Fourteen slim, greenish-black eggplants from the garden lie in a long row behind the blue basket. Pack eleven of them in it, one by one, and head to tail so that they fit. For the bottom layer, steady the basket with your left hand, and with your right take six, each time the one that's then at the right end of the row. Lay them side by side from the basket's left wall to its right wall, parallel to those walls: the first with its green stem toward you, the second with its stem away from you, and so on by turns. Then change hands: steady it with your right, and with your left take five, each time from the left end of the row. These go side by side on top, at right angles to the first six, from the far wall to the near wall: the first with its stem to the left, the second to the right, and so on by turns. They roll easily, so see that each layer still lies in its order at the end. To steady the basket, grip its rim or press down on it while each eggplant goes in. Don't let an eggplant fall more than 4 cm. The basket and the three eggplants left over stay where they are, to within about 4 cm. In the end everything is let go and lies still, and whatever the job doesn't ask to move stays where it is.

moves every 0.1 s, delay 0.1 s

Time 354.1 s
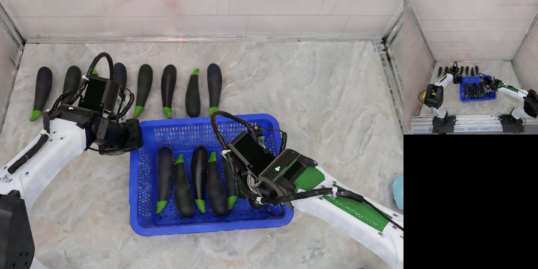C564 R532699315501594533401504490039 L462698339534591524407537494013

R491508512509503506500
R492499511508503505500
R494493508507502504500
R497493505505502502500
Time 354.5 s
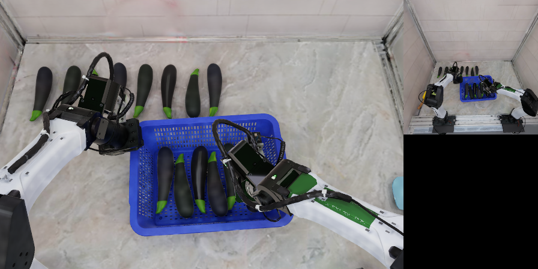C564 R530703317498593537400501491039 L462698339534591524407537494013

R500494503504502501500
R500495502504502501500
R500495501503502501500
R501496501503501501500
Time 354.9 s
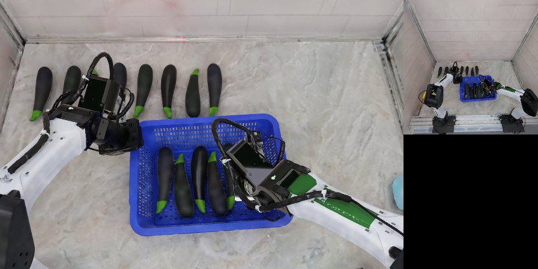C564 R529703318497592539400500493039 L462698339534591524407537494013

R501495500
R501496500
R500496500
hold
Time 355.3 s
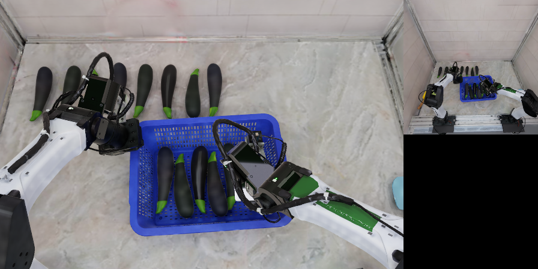C564 R530701318497591541400500493039 L462698339534591524407537494013

hold
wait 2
R501509500
R501517500
R502528500
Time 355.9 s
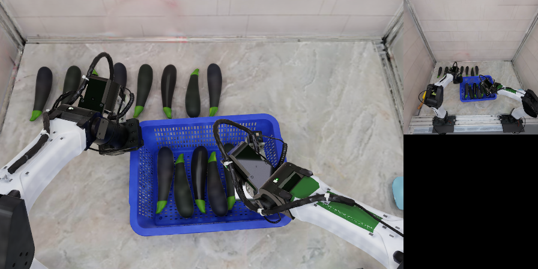C564 R530703317497591541400500493039 L462698339534591524407537494013

R502534502
R500533504
R499528505
R497516506
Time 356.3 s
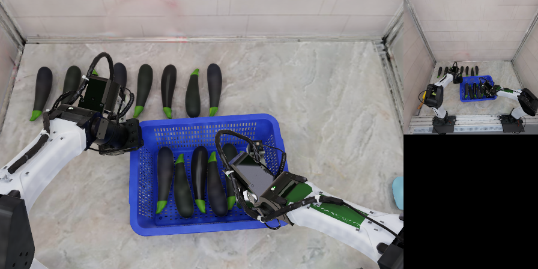C564 R532711316498591541400501493039 L462698339534591524407537494013

R497509506
R498506504
R500506503
R502507501
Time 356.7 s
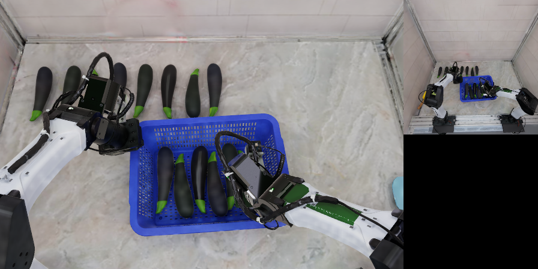C564 R530713318496590543400498493039 L462698339534591524407537494013

R502507501
R502506500498500499514
R501504500498500499507
hold
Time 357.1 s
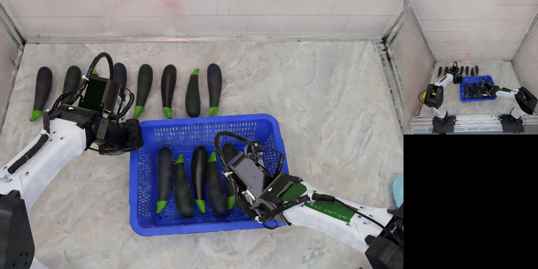C564 R531714318497591542400499494046 L462698339534591524407537494013

hold
hold
R499499500
hold
R499492500
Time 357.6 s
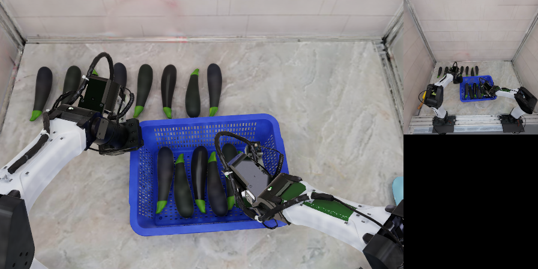C564 R531715318497591541400500493046 L462698339534591524407537494013

R498485500
R498477500
R498472500
R498456499
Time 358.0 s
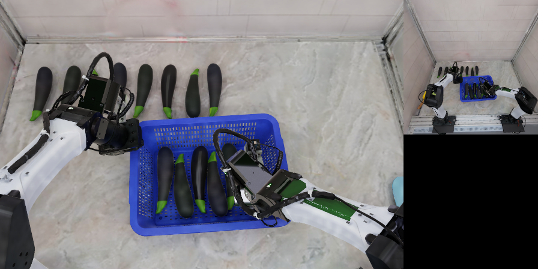C564 R530711318498592540400500493046 L462698339534591524407537494013

R499443499
R505428506499500504500 L500500500500500500538
R513420510496500506500 L500499500500500500538
R530435526490498512500 L500500500500500500523
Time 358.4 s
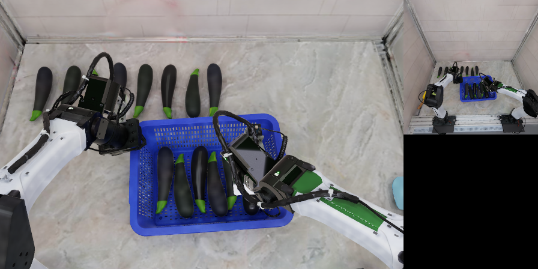C564 R529690323493590542400495494046 L462698339534591524407537494050

R542455537484496517500
R547487541480492521500 L498493498
R538510540479488524500 L495487497
R516526522484485520500 L488471493
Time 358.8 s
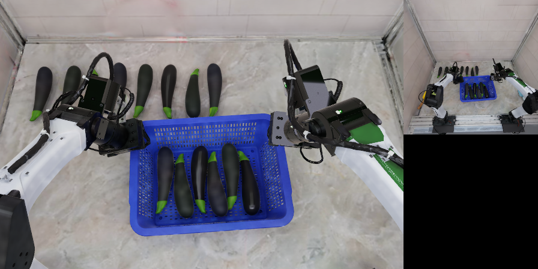C564 R549679342479593531403477504046 L462698339534591522407536493050

R498527508490485516500 L483454491
R485512497496487511500 L463447506505500503500
R486502496500491508500 L447450519506501506500
R491500497500495505500 L435469532505502509500
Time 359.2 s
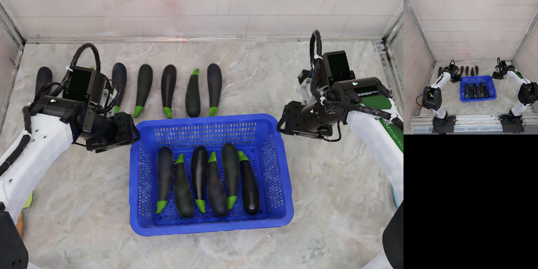C564 R550686344467592520406466498046 L455687340532591525407535491050

R494500498500497504500 L431487537503503512500
R495501498500498503500 L432504539501505513506
R495501498 L433508540501506514506
R496501498 L433504543504506514506
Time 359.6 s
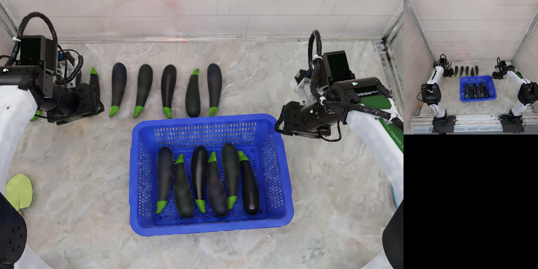C564 R549686344463591519407464495046 L433681354523592531404528490054

R498501499 L433501546506506514500
L433503547506505514500
L432507547505505514500
L433514546504505514500
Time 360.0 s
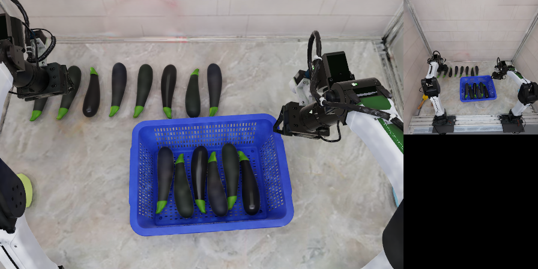C564 R548686344462590519408462494046 L412682371513592537402516492058

L433520544504505514500
L440530538504505513506
L447539534504505511506
L464538523502504509500
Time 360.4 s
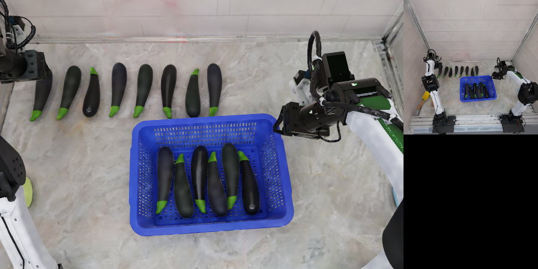C564 R548686344462590519408462494046 L390691386502591541400505494064

L477532518502504507500
L488516512503503505500
L493505510504503504500
L495503507503502503500
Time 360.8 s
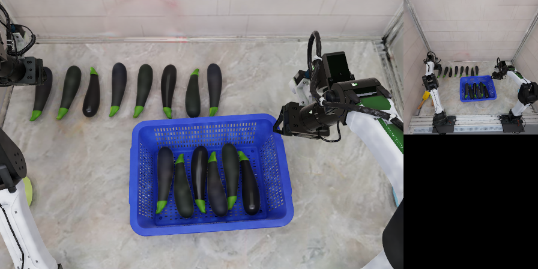C564 R548686344462590519408462494046 L385698389499591542400501496064

L496504503
L496504502
L496504501
L497503501
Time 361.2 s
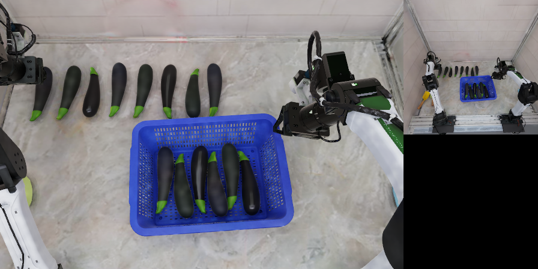C564 R548686344462590519408462494046 L385698390499590543400500497064

L497502500
L497501500
L498500500
hold
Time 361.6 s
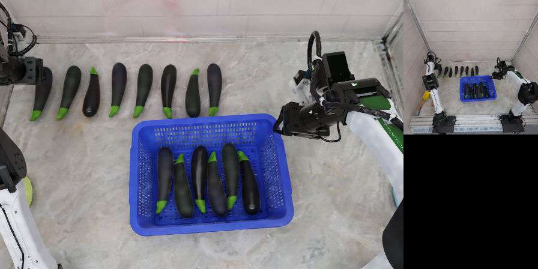C564 R548686344462590519408462494046 L385699390498590543400499498064

hold
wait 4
R498506501 L500510502499500500500
R495512502 L500519505498500500500
R491522504 L500537507497500500500
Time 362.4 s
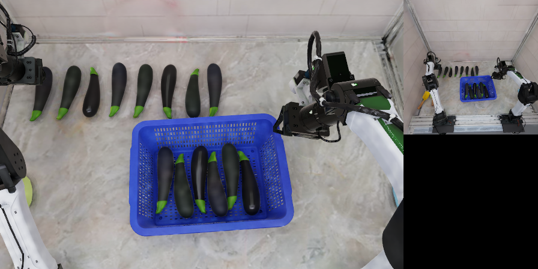C564 R548687344462590519408462494046 L384700390498590543400499498064

R487529507 L500551508497500500500
R487528508 L501545507
R489523509 L503536505
R493512508 L503518505
